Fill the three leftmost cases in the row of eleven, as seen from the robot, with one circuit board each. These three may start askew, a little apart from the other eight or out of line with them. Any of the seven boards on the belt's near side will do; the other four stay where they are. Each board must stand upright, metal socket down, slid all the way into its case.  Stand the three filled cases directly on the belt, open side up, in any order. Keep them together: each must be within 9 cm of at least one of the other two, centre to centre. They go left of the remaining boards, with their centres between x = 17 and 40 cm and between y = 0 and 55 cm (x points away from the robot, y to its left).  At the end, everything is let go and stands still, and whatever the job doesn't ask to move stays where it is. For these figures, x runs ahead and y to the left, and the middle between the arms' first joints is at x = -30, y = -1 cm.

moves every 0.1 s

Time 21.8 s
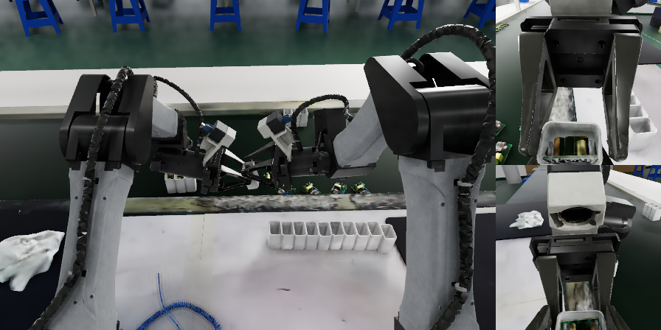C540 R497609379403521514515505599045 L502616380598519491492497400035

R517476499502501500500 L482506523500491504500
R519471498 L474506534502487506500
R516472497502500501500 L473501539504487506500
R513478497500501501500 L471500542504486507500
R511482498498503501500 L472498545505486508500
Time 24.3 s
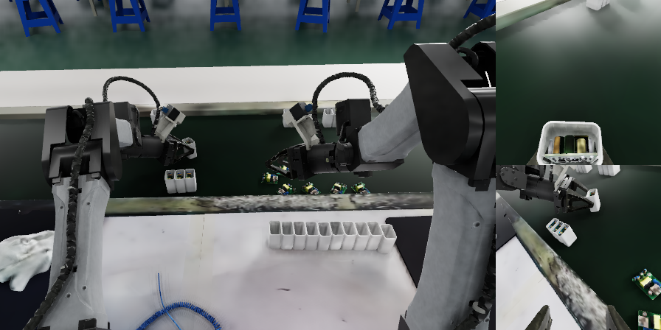C540 R512611384421544543560537571045 L459638432571547552563492423035

R497489499 L488503517507495504500
R497489499 L488503517507495504500
R497490499 L489504516507496504500
R498494500 L489503516507496504500
R499498500 L489504515507496504500
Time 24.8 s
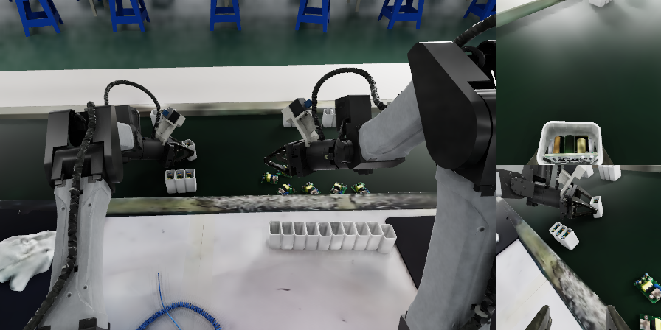C540 R512608384421543544560536572045 L458640433570547553563493423035

L490504514506496504500
L490504513506496504500
L490504512505496504500
L490504512505496504500
L490504512504496504500
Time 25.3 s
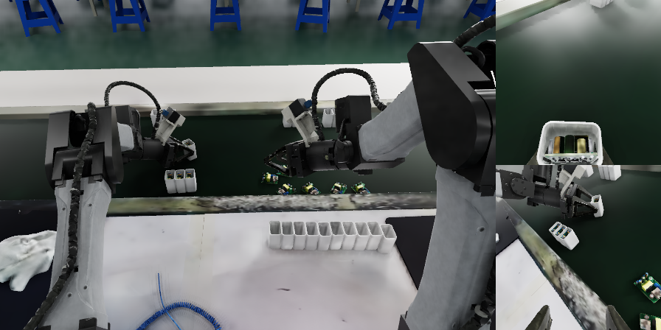C540 R512608384421543544560536572045 L458640433570546554563494423035

L490504512504496504500
L490504510503496503500
L492503506502496502500
L494503503501497502500
L496503501
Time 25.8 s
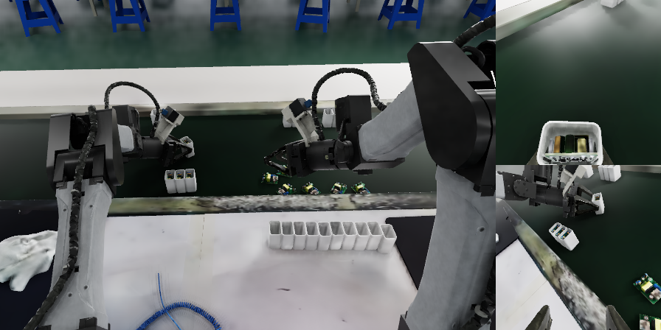C540 R512608384421543544560536572045 L456640437567546558566500425035

L499503499
L500503497
L501503497
L501503497
L501503497
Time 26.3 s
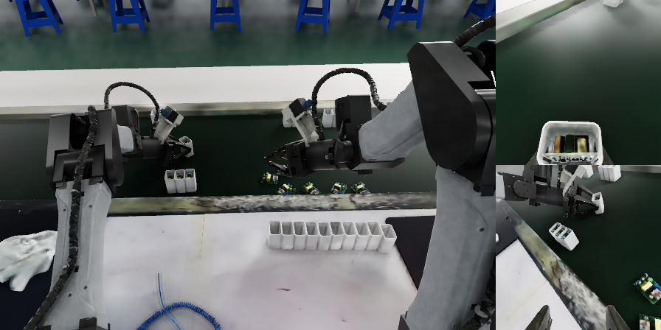C540 R512608384421543544560536572045 L455640437566546559566501425035

L501502497
L501502497
L501502497
L501502497
L501502497
L501502497
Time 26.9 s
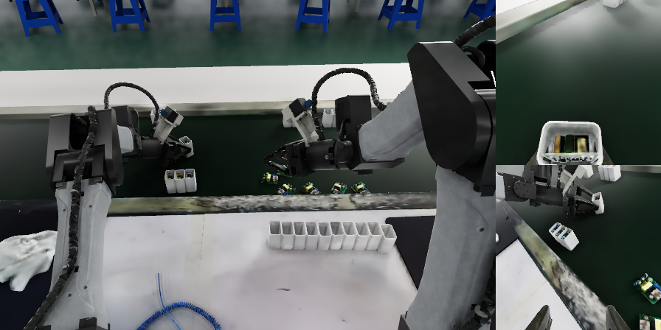C540 R512608384421543544560536572045 L455640437567545559566501425035

R501501501498502499500 L501503497498500499528
R501502501497503499500 L501502497498500499528
R503505503493507498500 L501493500500501500517
R504506503490510498500 L499478507505501500500
R507508505486515497500 L497464508508501501500
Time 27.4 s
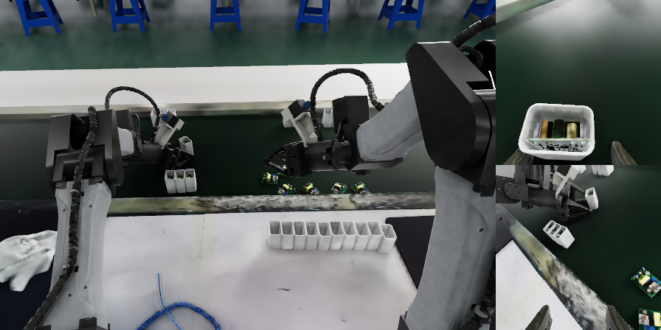C540 R512610385425547546565538566045 L456644434566548557567497426062

R508508506483518497500 L495450508509501501500
R509508507483519496500 L493437503509502501500
R510508508483520496500 L492424499509502501500
R508503508488515497500 L494429503511503501500
R507500508492512498500 L498436504511503501500
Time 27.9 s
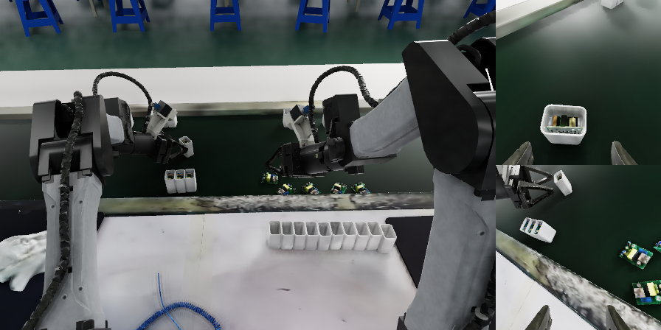C540 R514614386436559549577545546045 L453635432565550557568495427062

R507500508491512498500 L506448492509506500500
R507500509489514498500 L513455477505509499500
R506499509490513498500 L514455475505509498500
R507501508489514497500 L518452476508511498500
R508504506488514497500 L523455475511512498500
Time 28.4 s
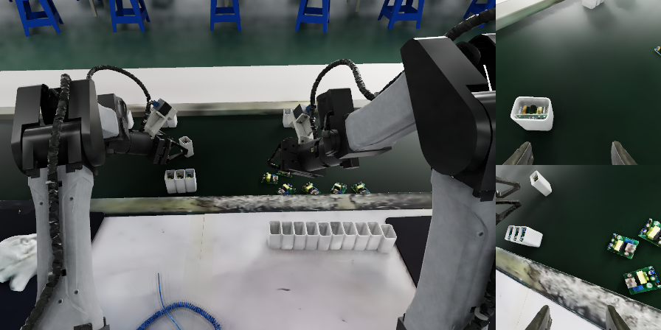C540 R515615388446567551584547528045 L455629421568552551564492424062

R508506506488514497500 L527461471511514498500
R507505505490511498500 L523464481511512498500
R507508504490511498500 L525465483513512498500
R507510504488512497500 L530465479513513498500
R506511505487513497500 L535466472513515498500
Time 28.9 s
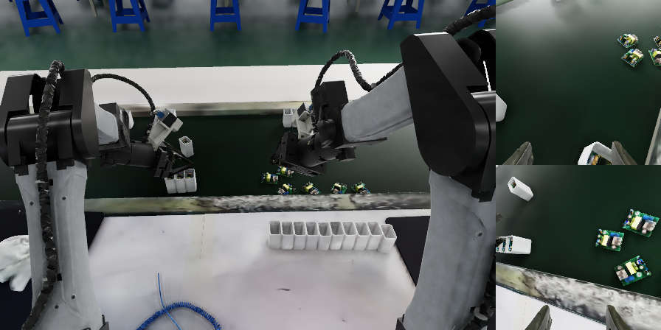C540 R517615389454573550587547511045 L462629407573552543556488418062

R505511504489511497500 L529463484514513498500
R507515503488511497500 L528463485515513498500
R508518501486512497500 L528466481514513497500
R508517503485513497500 L532468473513514497500
R506514502488511497500 L528468482513512496500
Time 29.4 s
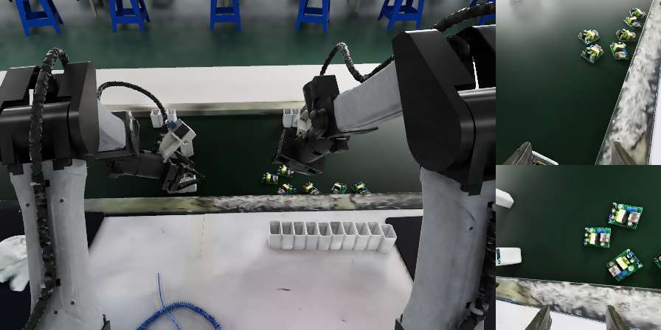C540 R518617391462580547589546495045 L471628395578552535546489412062

R507514501488511497500 L528468482514513496500
R507516501487512496500 L528469481514513496500
R508516502486513496500 L532471474513514496500
R507515501488511496500 L527470482513512496500
R508515499487511496500 L528470482513512495500
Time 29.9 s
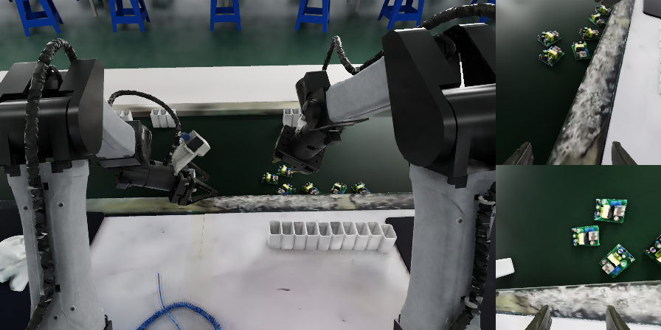C540 R519619393469585543588543481045 L479628384582551527537490408062

R508516499486512496500 L528472479512512495500
R508517500485513496500 L531474473511513495500
R507516498487511497500 L527473481512512495500
R509518497485513496500 L527473483512511495500
R510519498482516495500 L526474481512511494500
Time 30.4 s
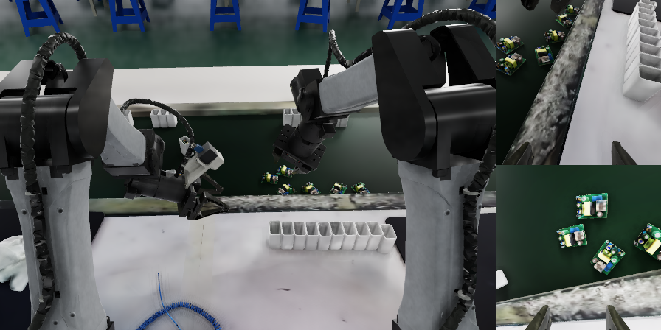C540 R521621394476591535585537463045 L488627372585550517525490404062

R511520500480519494500 L529476476511512494500
R511521498478521494500 L531476475511512494500
R513523493476522494500 L530477478511512494500
R514523491475522493500 L528478481511511493500
R515523489474522493500 L527480486511510493500
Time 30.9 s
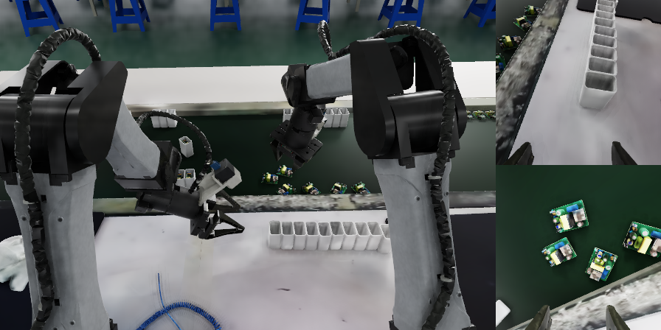C540 R522625399486597521575525438045 L497628359586550507514490401062

R515523487474521493500 L525481488511509493500
R514520484479516494500 L519480496511506493500
R515522484480515493500 L518479500510505493500
R516522485481514494500 L517480502510505493500
R514520490484511494500 L516480502509505493500
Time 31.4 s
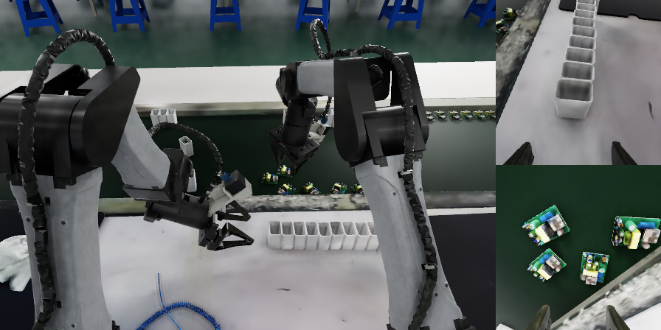C540 R523629401491599507563511423045 L501630353587549503508493401062

R513521488486509495500 L514481503508504493500
R512519486487506495500 L512481505508503493500
R512519489489505495500 L512481506507503493500
R512519491491505495500 L512482505507503493500
R512519491491504496500 L512483505507503493500
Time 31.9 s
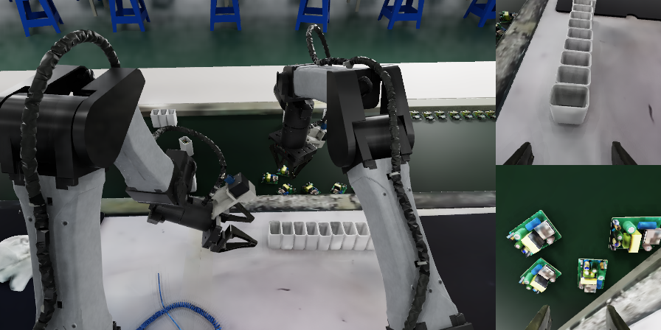C540 R523633400493600501559505419045 L503630353587549504507494400062

R512519492492503496500 L512485505506503494500
R511517493493502496500 L511485505506503494500
R511514492493502496500 L510485505506503494500
R512512491494502496500 L509485505505503494500
R511511492494502496500 L509485504505503494500
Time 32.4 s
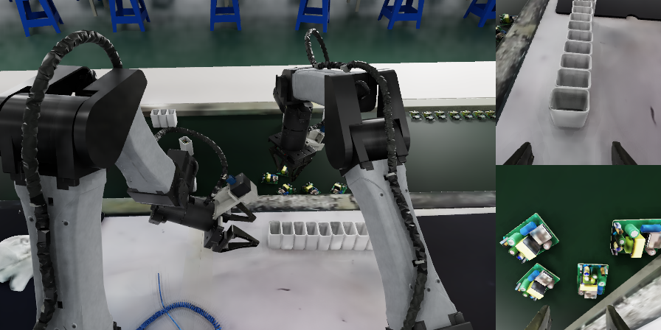C540 R523635401493600500559504419045 L504630353587548504507496400062

R511511491494502496500 L509485504505503494500
R512511491494502496500 L508485504505503494500
R510510492494502497500 L507486504504502495500
R508507494496501498500 L505488504503501496500
R504503497 L503491504503501497500
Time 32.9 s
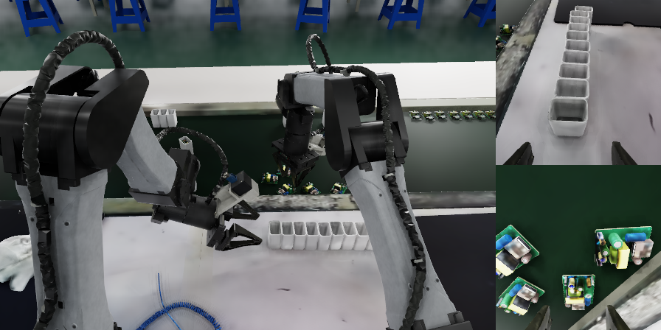C540 R526638399496600495557498418045 L505628353589545503505497400062

L502493504503500498500
L501494504
L500496503
L500498502
hold
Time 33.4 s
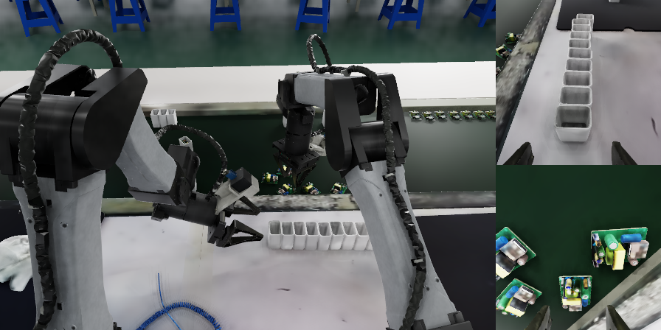C540 R526638398497600495557497418045 L506626354590543504505500400062

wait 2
R500504501 L503507500499501501500
R500508502 L506513501
R500513502 L510518501499502501500
R500516502 L511523500
R500519501 L509524500
R500519500499499500500 L507521501499500501500
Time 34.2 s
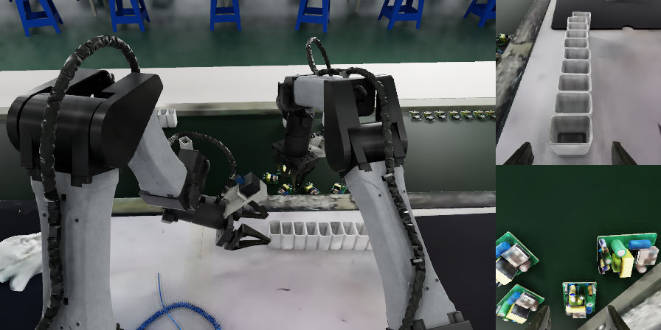C540 R526639399496600496557499418045 L510629354591542501502500400062

R500517500 L505518502
R500513499 L503516502
R500511500 L504515501499500502494
R500511500 L505515501498499502494
R500512499 L506515501498499503500
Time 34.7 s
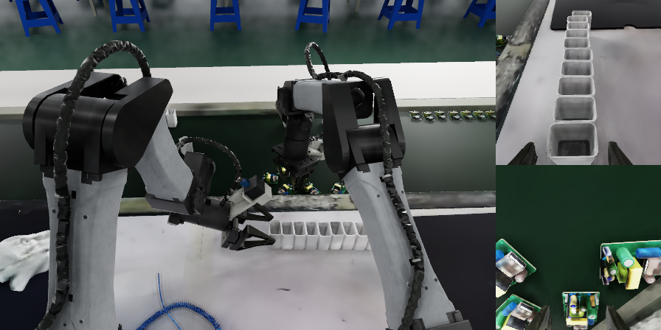C540 R526642400496600496557498418045 L513631354591541501501501400057

R500513498 L505515500498499503500
R501512498 L502515501498499503500
R500510498 L500515502498498503500
R500509498 L498515501498498503500
R500508498 L498514500498498503500
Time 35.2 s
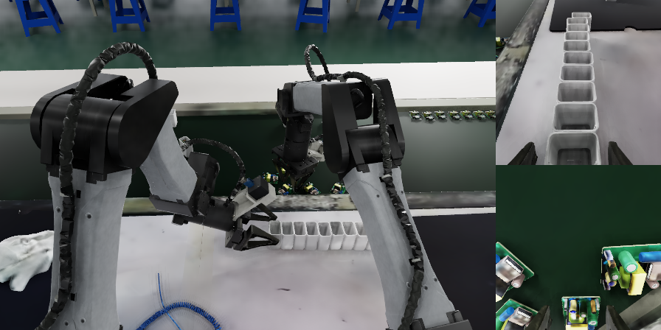C540 R526643400496600496557498418045 L514631355591541501500501400057

R500508498 L498514500498498504500
R501507498 L497514499498498504500
R500505499 L498513499498499503500
R500503500 L498508499
L499504500
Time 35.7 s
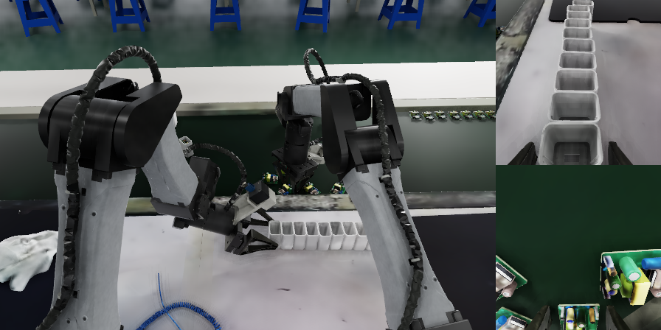C540 R526645399497600495557498418045 L514635354590544501502499400057

hold
hold
hold
R500500500500499500479 L500499500500500500472
R500500500500499500479 L500499500500500500472
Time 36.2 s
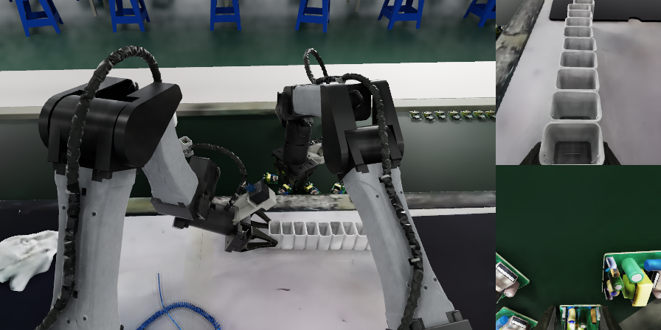C540 R526645400496600495558498419033 L514635355590544501502499400039

R500500499500500500488 L500499500500500500486
R500500499499500500494 L500499500500500500495
R501500499499500500494 L500499500500500500495
R500500499499500500494 L500499500500500500495
R500500499500500500504 L500499500500500500505
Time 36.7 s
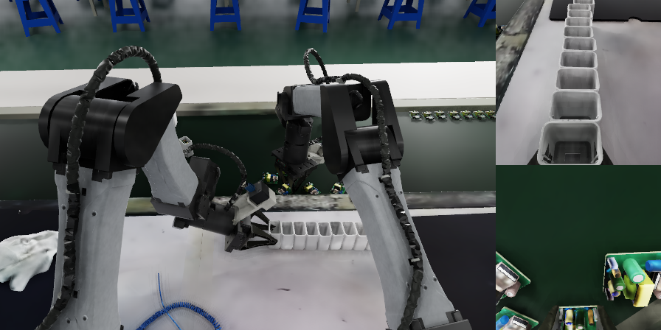C540 R526645400496600495558498419030 L514635355590544501502499400035

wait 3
R500495500 L499496500
R500490501502500500500 L497492500
R499478505505500501500 L494484500
R498466509508500502500 L491475501
R497452511512498503500 L489469506502501498500
R495439515516495504500 L487467510502501497500
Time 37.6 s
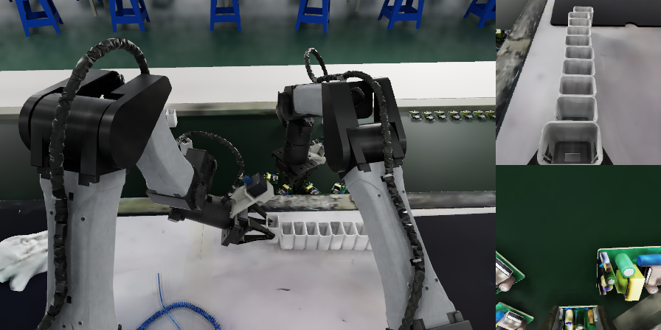C540 R526643398496600496559499419030 L512629356589545501502499400035

R493432516521491506500 L488473514501502495500
R490433517524487508500 L490478513499504493500
R489441511524483509500 L491482514498505491500
R487448511524481510500 L491487514497505490500
R487451511525479511500 L491494511495505490500
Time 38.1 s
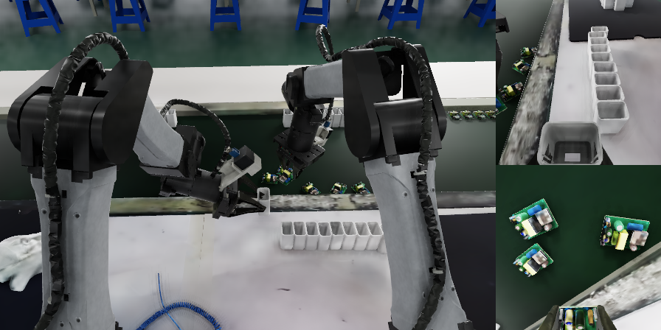C540 R525629396488599511571516431030 L508622366592540501500503400035

R486450512526479511500 L491495510494505490500
R486447512527478511500 L491492511495506490500
R485444513528478512500 L491490513496505490500
R484444513528477512500 L491490512495505489500
R485444511528477512500 L491491510494505489500
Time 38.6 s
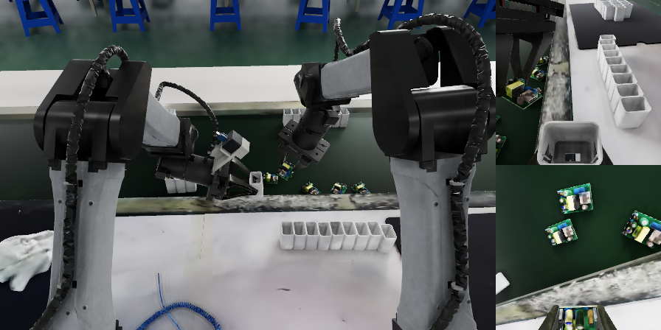C540 R522620394473593525582536455030 L504619376594533496494504400035

R485445509528477511500 L492493508494504490500
R484444507528477511500 L492493505493503490500
R483443507528476512500 L493493500493502491500
R483442507528476512500 L495494499493502492500
R484443505528476512500 L496496495493501494500
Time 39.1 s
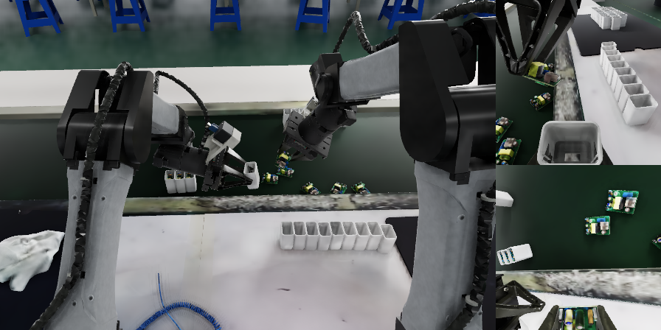C540 R520610392456583534585551485030 L502617381596527491489505401035

R484444502528476512500 L498497494493500495500
R483446500528475512500 L498498493494499496500
R483448500528475512500 L498498495495498496500
R483452499529475512500 L498499496495498496500
R484455497529475512500 L498499496495498496500
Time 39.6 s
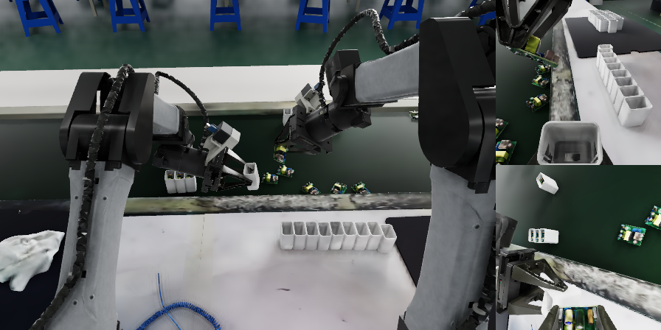C540 R517604390440571536579560513030 L502617380596525490489503401035

R484457496529475512500 L498498498496499496500
R484457496529475512500 L499499498496499497500
R484457496530475512500 L500501498497500499500
R485458494529475512500 L500502499
R485460492529475512500 L500502500
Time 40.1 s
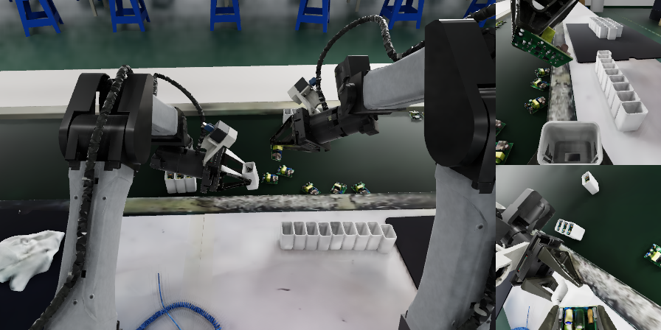C540 R514600387424557531565562545030 L502616379597522490490499400035

R486463491528475512500 L500502501
R486467490527475512500
R487470490526475512500
R487473490525475512500
R487473490524475512500
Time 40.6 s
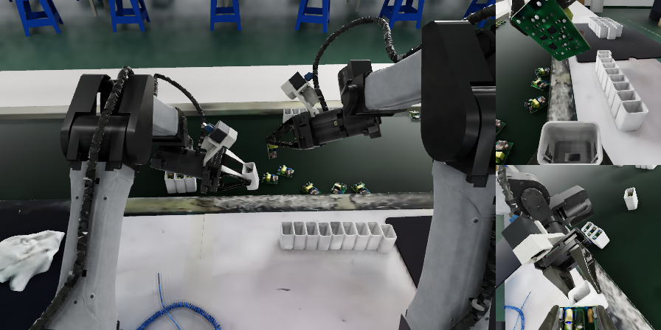C540 R510595383411541520540552575030 L502617380597522490490499401035

R483476491522478512500
R480480492519481511500
R477487493514486510500
R477490496511490508500
R476489498510493507500
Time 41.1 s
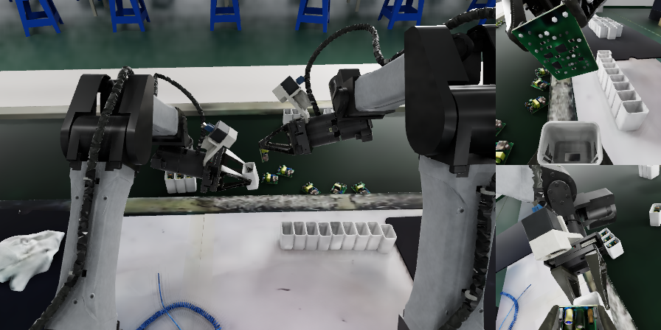C540 R505596382406534510525543587030 L502617380597522490490499401035

R482489499509494507500
R486490500506496506500
R488490501505497506500
R488492499503497506500
R487493498503497506500
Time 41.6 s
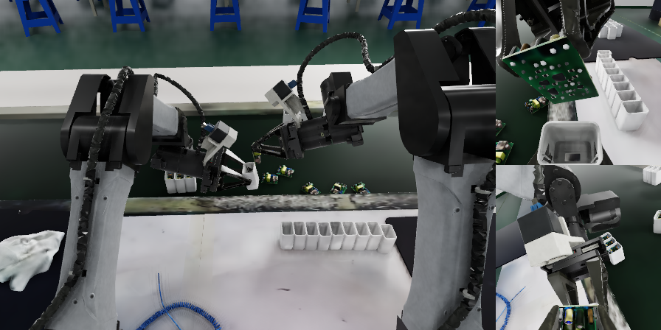C540 R502598382406532510523539589030 L502617380597522490490499401035

R488492499503497505500
R489491499503497505500
R490491500503497505500
R491490499502497505500
R493490498502498505500
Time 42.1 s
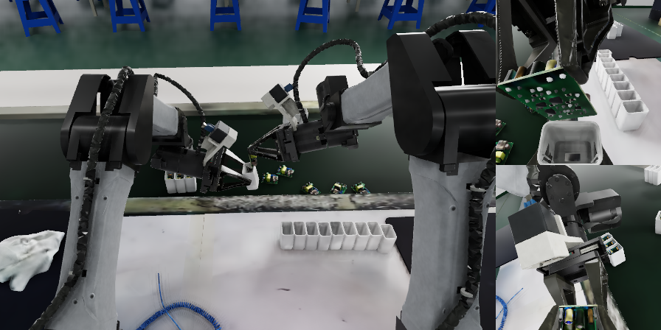C540 R501600382406532510522539589030 L502617380597522490490499401035

R493488497502498505500
R493487497502497504500
R493486498503497504500
R493486498503497504500
R494486498502497504500
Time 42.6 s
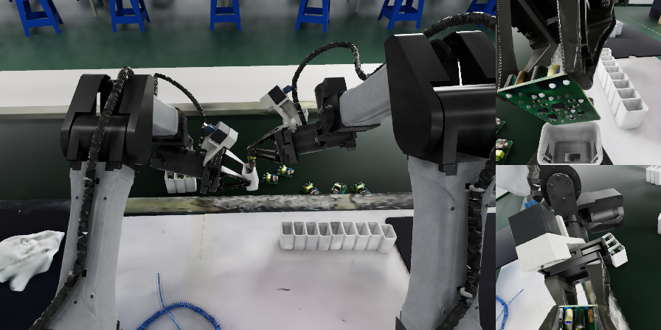C540 R500600382405530509521540589030 L502617379597523490490499401035

R496487499502498504500
R499489500502499503500
R500490501503499501500
R500492501
R500494501
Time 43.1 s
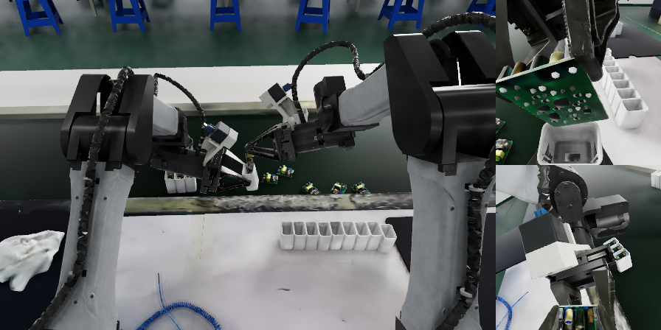C540 R499599382404528508519540590030 L502617379597523490490499401035

R501495501
R501496500
R501496500
R500497500
hold
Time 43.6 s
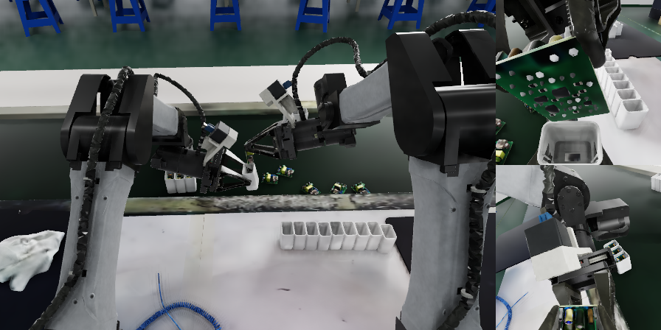C540 R499597381404528508518539590030 L502617380597522490490499401035

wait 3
R499501501
R499501502499501500500
R497502502498501500500
R495502503
R496505503498501500500
R497509504
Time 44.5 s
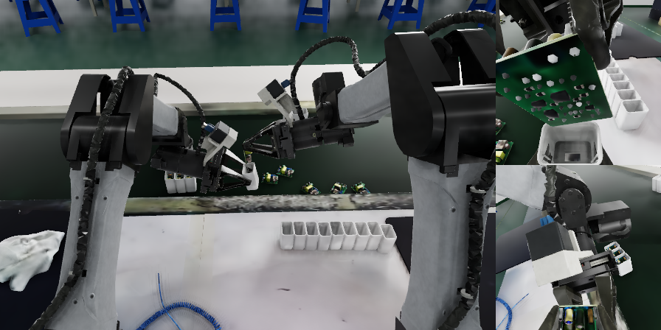C540 R498597382404527507518539590030 L502617380597522490490499401035

R499512504
R500516503
R500519503497501500500
R500522502496501500500
R501525501495501499500
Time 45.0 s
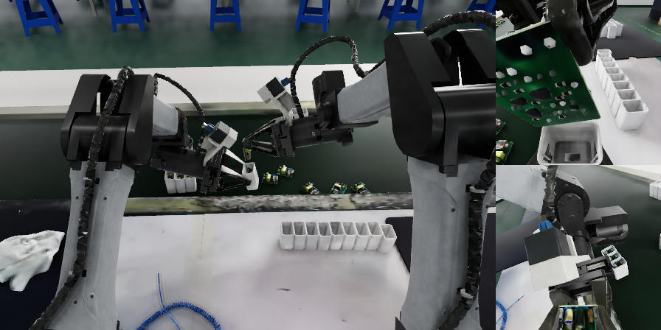C540 R498596383404527509518536592030 L502617380597522490490499401035

R501525500494501499500
R501523499494501499500
R501521499494501499500
R501521499494501499500
R501521499494501499500
R501521499494501499500
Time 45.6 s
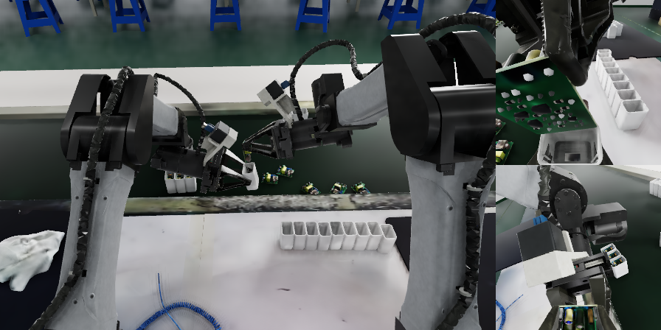C540 R498599383404527508518537591030 L502617380597522490490499401035

R501518499494501499500
R501512498496501500500
R501506499
R500502500
hold
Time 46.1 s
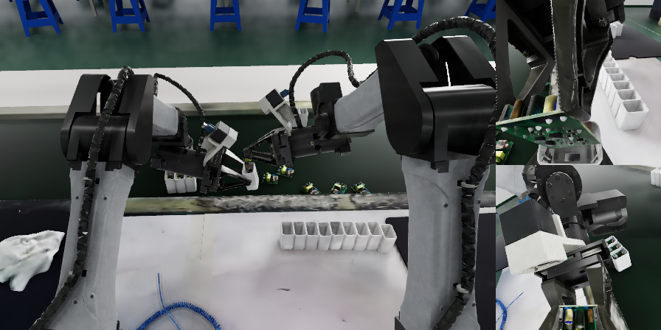C540 R498602382404527508519541589030 L502617380597522490490499401035

hold
hold
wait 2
R501501500500499499500
R501502500501499499500
R501502500504499499500
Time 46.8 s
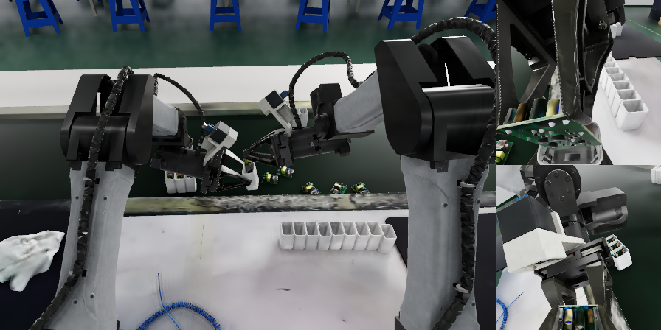C540 R498603382404528507519542589030 L502617380597522490490499401035

R501501502508498499500
R501500503513497499500
R501501503517496498500
R501501502520496498500
R501502501523495498500
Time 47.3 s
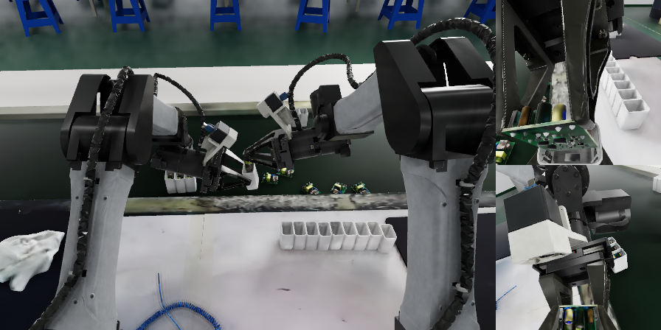C540 R498604382404528507516532593030 L502617380597522490490500401035

R500504499523496498500
R500504499523496497500
R499505499519497497500
R499504499516498497500
R499502499512499497500
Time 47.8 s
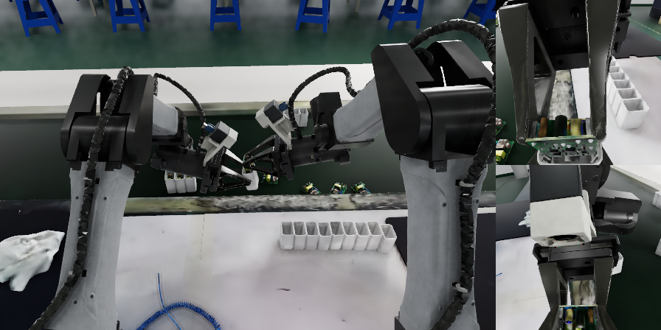C540 R498607380404527508511512599030 L502617380597523490490499401035

R498502499509500498500
R498501498508500499500
R499500498506500499500
R499500498504500499500
R499499498503500498500
